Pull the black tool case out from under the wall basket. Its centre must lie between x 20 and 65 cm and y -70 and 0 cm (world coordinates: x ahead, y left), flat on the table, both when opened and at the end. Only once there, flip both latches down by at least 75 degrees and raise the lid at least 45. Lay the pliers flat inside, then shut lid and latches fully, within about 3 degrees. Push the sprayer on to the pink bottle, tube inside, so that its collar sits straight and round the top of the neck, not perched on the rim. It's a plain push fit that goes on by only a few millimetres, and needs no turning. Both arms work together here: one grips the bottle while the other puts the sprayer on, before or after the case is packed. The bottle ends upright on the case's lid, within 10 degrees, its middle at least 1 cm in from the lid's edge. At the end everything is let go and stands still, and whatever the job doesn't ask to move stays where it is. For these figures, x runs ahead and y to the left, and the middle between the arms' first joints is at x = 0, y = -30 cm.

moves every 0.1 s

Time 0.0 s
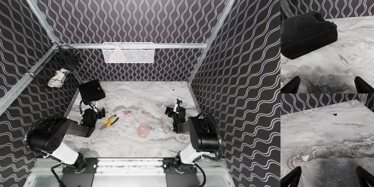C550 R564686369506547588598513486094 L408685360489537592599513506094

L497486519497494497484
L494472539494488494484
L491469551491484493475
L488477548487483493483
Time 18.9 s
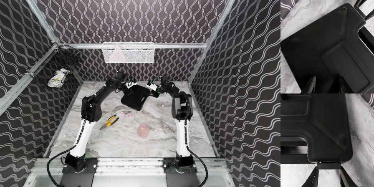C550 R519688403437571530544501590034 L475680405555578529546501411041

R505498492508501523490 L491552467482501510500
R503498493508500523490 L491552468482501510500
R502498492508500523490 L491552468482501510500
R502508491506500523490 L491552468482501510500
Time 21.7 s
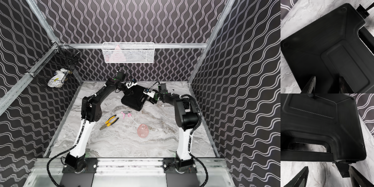C550 R515688393446568549540469586069 L476680405556578529545501411041

R512536495498503494500 L490552469482500510500
R512538492496503496500 L490552469482500510500
R514541488493503496500 L490552469482500510500
R515546483490503496500 L490552469482500510500
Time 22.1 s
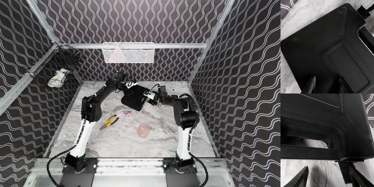C550 R516694393448568551539466586069 L476680405556578529545501411041

R516549481488503496500 L490552469482500510500
R514540482489503497500 L490552469482500510500
R512536482489503497500 L490552469482500511500
R513519488483504500500 L490552469482500511500
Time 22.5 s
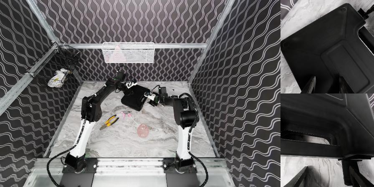C550 R517695393446568550539467586069 L476680405556578529545501411041

R513501494477505504500 L490552469482500510500
R515489498473505506500 L490552469482500510500
R513478497473504508500 L490552469482500510500
R506475491474502509500 L490552469482500510500
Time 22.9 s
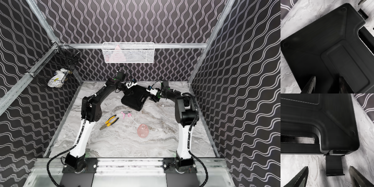C550 R521687398445572543544482588069 L476680405556578529545501411041

R501477485473500510500 L490552469482500510500
R492490468478499506500 L490552469482500510500
R485498454484499503500 L490552469482500510500
R483508444487500500492 L490552469482500510500
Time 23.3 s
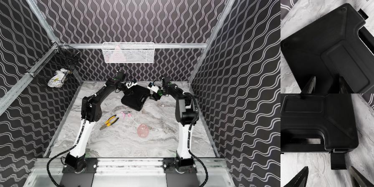C550 R520685392442576529545499590068 L476680405556578529545501411041

R481500448494500499492 L490552469482500510500
R483490460500501499491 L490552469482500510500
R486490467503501499495 L490552469482500510500
R492491481503502500500 L490552469482500510500
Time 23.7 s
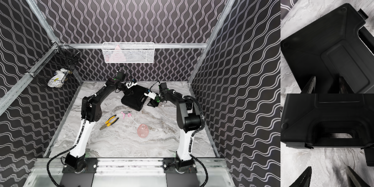C550 R514686377442578524543504590058 L476680405556578529545501411041

R492493483503502500500 L490552469482500510500
R492494484503501500500 L490552469482500510500
R491495480 L490552469482500511500
R493492487 L490552469482500510500
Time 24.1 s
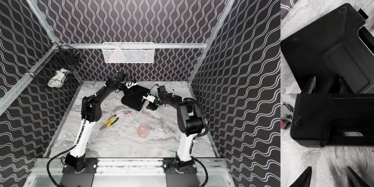C550 R512687371442578524542504590058 L476680405556578529545501411041

R494491490503501500492 L490552469482500510500
R496491491502502500492 L490552469482500510500
R496493488502501499495 L490552469482500510500
R495493488 L490552469482500510500
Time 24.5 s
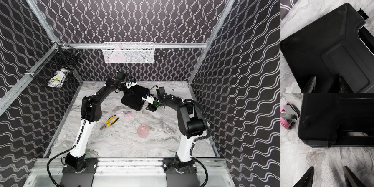C550 R510687368442578524542503590050 L476680405556578529545501411041

R495493489 L490552469482500510500
R496493490 L490552469482500511500
R497493490 L490552469482500511500
R497493492 L490552469482500510500
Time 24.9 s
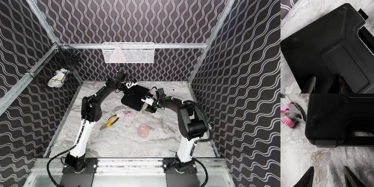C550 R509688365443578524542503591050 L476680405556578529545501411041

R498492495 L490552469482500510500
R499492497 L490552469482500510500
R500492498 L490552469482500510500
R500493497 L490552469482500510500
R500493497 L490552469482500510500
R500493497 L490552469482500510500
R500493497 L490552469482500510500
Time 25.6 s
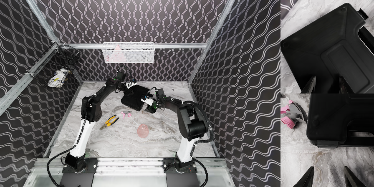C550 R509688365443578525543502590050 L476680405556578529545501411041

R500493497 L490552469482500510500
R500493497 L490552469482500510500
R500496498 L490552469482500510500
R500499499 L490552469482500511500
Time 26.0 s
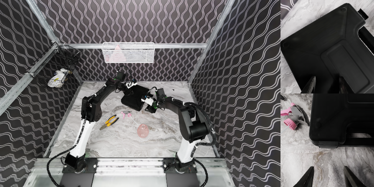C550 R509686364443578527543501590050 L476680405556578529545501411041

L490552469482500510500
L490552469482500510500
R500502499 L490552469482500511500
L490552469482500510500
L490552469482500510500
L490552469482500510500
L490552469482500510500
L490552469482500510500
L490552469482500510500
R491505508499500500500 L495546465481501509500
R482508516498501500500 L499540462481503507500
R477509520 L499540462481502508500
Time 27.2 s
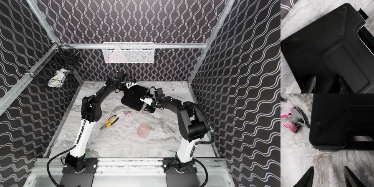C550 R506686366443578526543501590050 L476680405556578529545501411041

R478510520 L498541462481502508500
R483510515500501501500 L498541462481502508500
R485508514 L498541462481502508500
R488504513502500502500 L496544464481502509500
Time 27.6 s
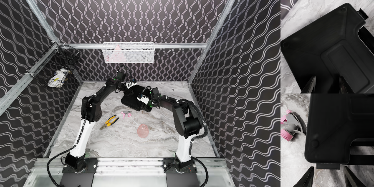C550 R501689369443578525544502590050 L476680405556578529545501411041

R488500513503499503500 L494547466481501509500
R488497512504498503500 L492549468482500510500
R488497511504498503500 L490552470482500511500
R488495509504498503474 L490552470482500511500
